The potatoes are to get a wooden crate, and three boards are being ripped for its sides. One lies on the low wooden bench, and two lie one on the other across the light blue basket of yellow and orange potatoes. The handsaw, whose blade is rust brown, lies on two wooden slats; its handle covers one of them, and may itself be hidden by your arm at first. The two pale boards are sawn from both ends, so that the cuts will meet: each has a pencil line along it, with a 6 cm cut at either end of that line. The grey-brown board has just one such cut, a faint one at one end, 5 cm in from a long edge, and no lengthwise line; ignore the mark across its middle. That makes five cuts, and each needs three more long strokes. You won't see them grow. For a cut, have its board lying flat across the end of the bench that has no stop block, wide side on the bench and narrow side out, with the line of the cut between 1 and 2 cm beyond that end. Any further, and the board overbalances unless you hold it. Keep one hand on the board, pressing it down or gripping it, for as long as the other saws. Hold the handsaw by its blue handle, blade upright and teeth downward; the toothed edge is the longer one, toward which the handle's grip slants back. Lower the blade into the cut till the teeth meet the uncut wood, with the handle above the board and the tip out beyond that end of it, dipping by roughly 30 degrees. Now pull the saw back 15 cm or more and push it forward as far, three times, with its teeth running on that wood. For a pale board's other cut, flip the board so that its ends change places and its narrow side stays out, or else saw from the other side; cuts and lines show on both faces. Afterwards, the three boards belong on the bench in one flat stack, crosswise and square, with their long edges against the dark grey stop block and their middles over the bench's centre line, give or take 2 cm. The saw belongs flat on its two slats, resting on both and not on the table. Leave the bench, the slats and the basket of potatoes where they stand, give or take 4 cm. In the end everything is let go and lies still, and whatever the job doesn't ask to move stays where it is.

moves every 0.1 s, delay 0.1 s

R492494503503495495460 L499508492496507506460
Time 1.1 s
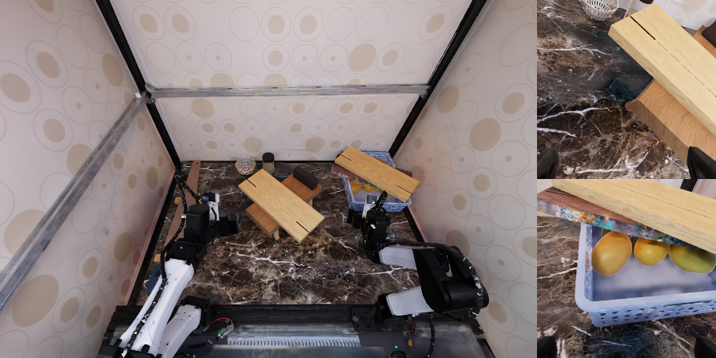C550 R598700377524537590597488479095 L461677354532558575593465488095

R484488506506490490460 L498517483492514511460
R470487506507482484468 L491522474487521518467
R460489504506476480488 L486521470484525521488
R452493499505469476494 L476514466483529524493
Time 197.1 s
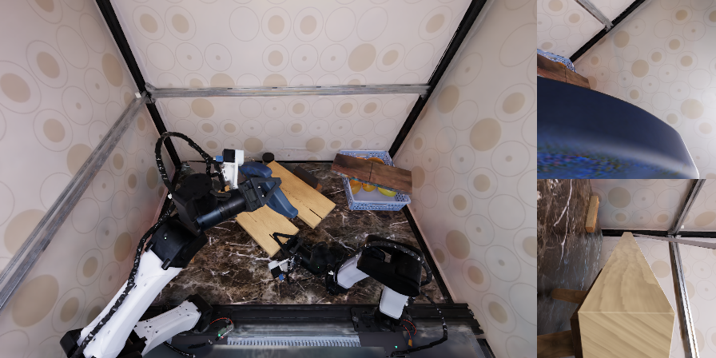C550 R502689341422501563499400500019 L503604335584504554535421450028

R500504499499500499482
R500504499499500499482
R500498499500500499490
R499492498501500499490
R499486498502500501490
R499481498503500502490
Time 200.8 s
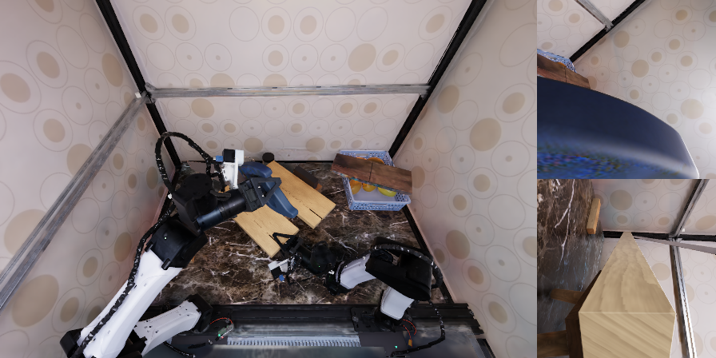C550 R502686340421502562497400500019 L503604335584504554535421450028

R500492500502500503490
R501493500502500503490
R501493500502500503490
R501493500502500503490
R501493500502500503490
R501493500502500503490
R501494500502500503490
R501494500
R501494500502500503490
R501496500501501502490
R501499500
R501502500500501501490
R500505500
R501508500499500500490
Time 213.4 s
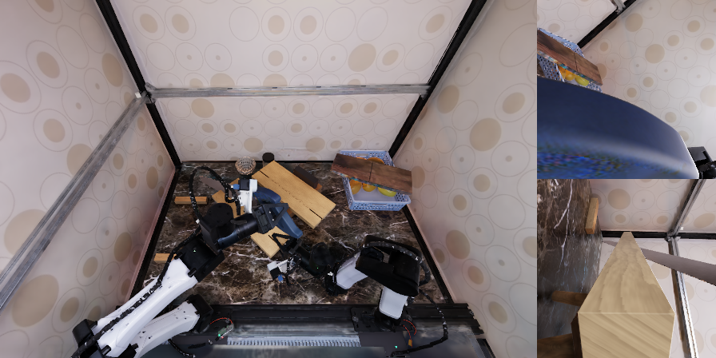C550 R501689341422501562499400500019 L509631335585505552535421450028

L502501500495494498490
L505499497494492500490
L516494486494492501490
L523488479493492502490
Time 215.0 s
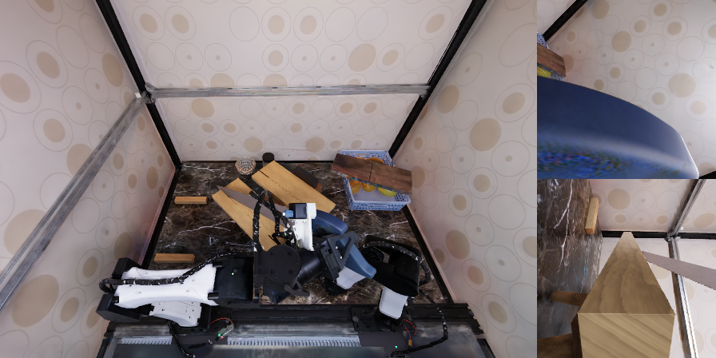C550 R501689341422501562499400500019 L540609303584502553535421449028

L487524511496507504490
L478531518496509504490
L471534523497510503490
L470532524497510501490
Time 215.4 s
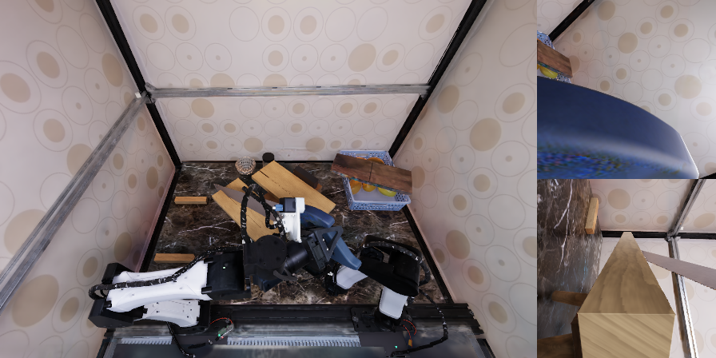C550 R501689341422501562499400500019 L532615312585503553534421449028

L470532524497510501490
L472531524497511501490
L472531525497509501490
L472530526498508501490
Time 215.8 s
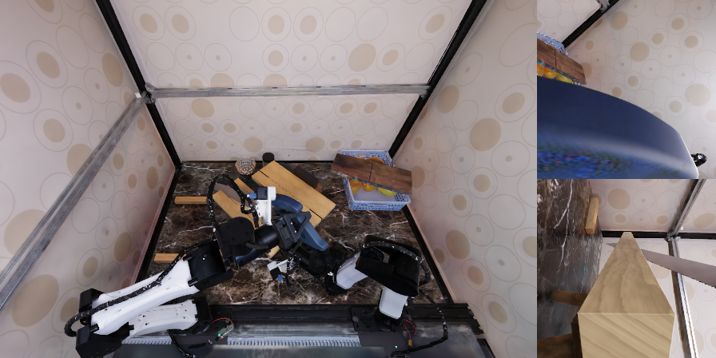C550 R501689341422501562499400500019 L518623326585502553534420450028

L477526522497505501490
L481523520497503501490
L490516512496501501490
L494513507496500501490
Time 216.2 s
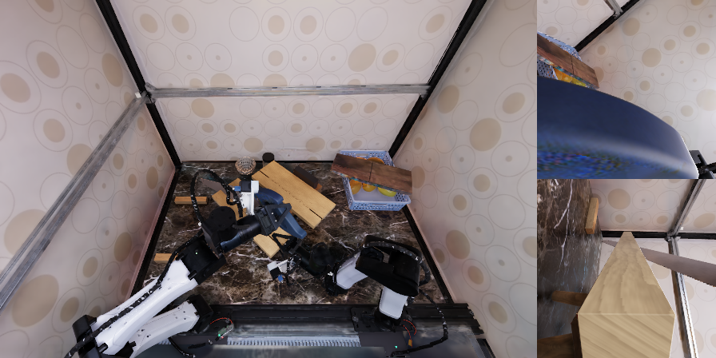C550 R501689341422501562499400500019 L509630335584502554534420450028

L502507500495497502490
L506505496494494502490
L517498486494493503490
L525491478493493503490
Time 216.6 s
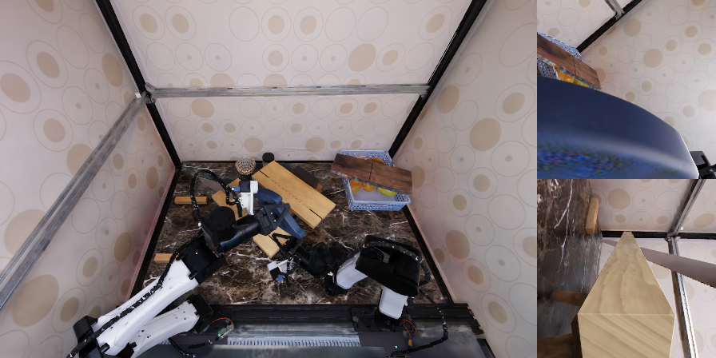C550 R501689341422501562499400500019 L512629332584502554535421449028

L531484471493494503490
L534485469493494504490
L537487467493494506490
L538488466494495507490
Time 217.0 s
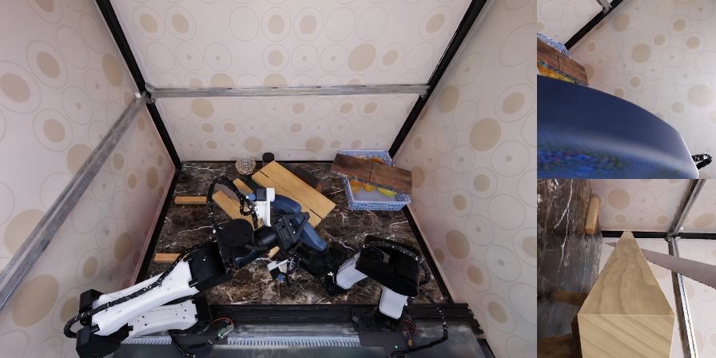C550 R501689341422500562499400500019 L524620319584502554534421449028

L538489465494496506490
L537490465495498506490
L531494469496499506490
L527497473496501506490
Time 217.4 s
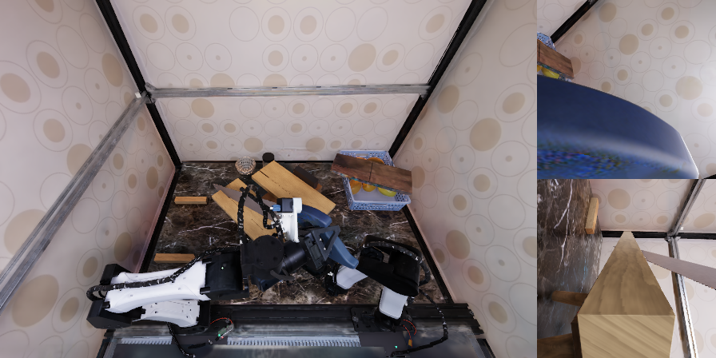C550 R501689341422500562499400500019 L537612307584503554535421449028

L517502482498501506490
L511504489499501506490
L506502492500501505490
L505498493500502503490
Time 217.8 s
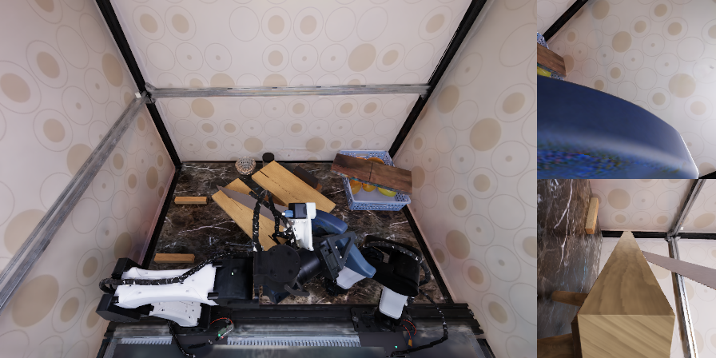C550 R501689341422500562499400500019 L540609303584502554534421449028

L505500493500502504490
L506504494500502505490
L507508494500503506490
L507510493500503506490
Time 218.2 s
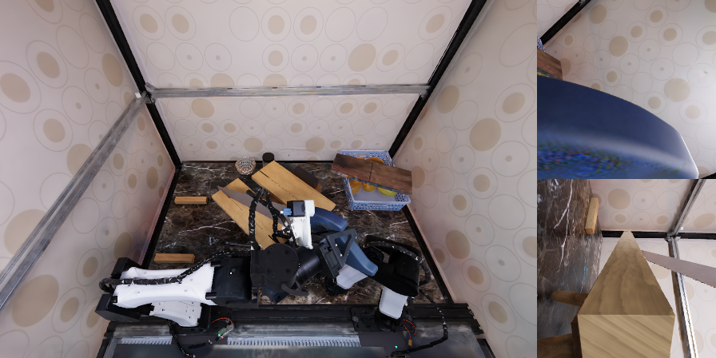C550 R501689341422500562499400500019 L539606303584500554533420449028

L508511493500503506490
L508511493500503507490
L507510494500503506490
L504509494500503505490
L502507496500502504490
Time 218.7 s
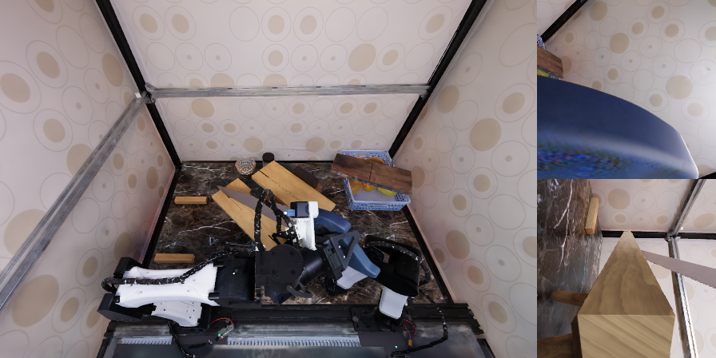C550 R501689341422500562499400500019 L541607302584502554535421449028

L501505497500501503490
L500503499
hold
hold
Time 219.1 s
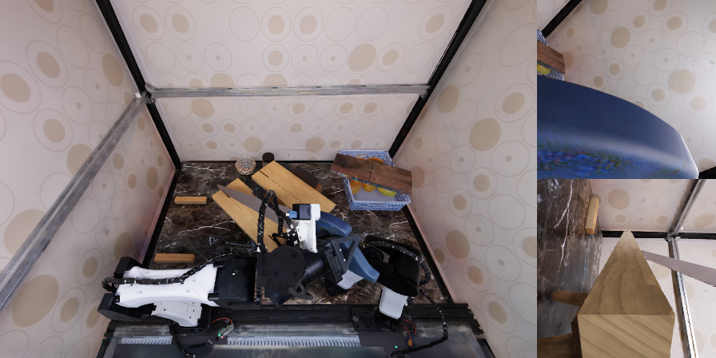C550 R501689341422500562499400500019 L541609301585505552536422449028

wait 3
L500498500498501497490
L500497499496502495490
L496499502496503494490
L492502505496505493490
L482509514497507493490
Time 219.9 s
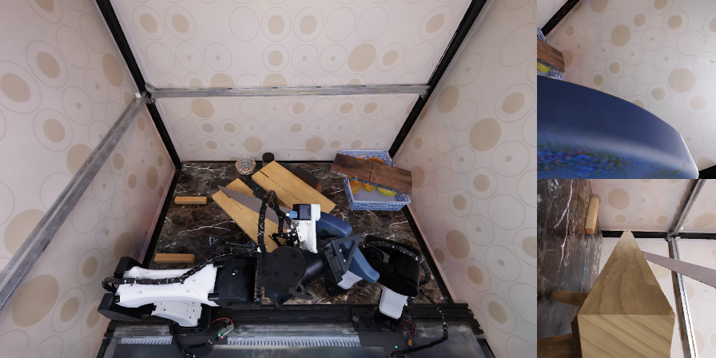C550 R501689341422500562499400500019 L541610302586505551535421449028

L472512523497507493490
L465511528498508491490
L463510528499508490490
L463511528500508490490
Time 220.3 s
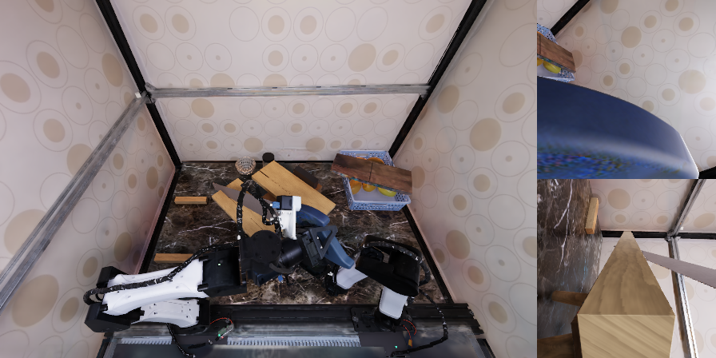C550 R501689341422500562499400500019 L530617314586505550534421449028

L465512527501509490490
L466512528501507491490
L466512529502505492490
L471509525502503493490
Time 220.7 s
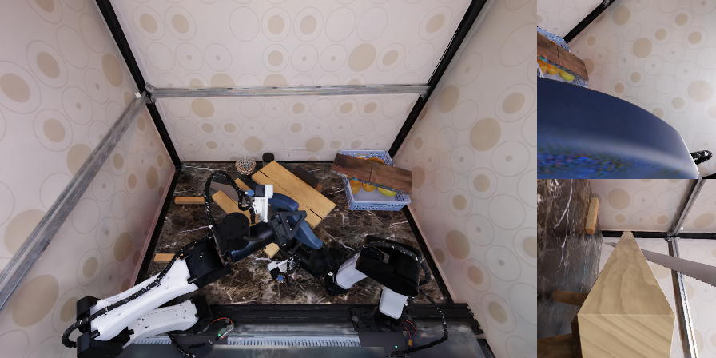C550 R501689341422500562499400500019 L516625328586504551533420450028

L475507522502500493490
L484501514501499494490
L489497509500498494490
L496492502499495494490
